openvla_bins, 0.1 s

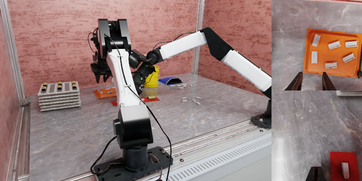R -60 42 872, -61 79 6, -32 -30 90, 9. L -178 -52 997, -20 74 64, 88 -16 45, 35. Camera 360, 0 -95 -32

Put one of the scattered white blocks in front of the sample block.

128 130 128 128 128 128 9 128 128 128 128 128 128 94
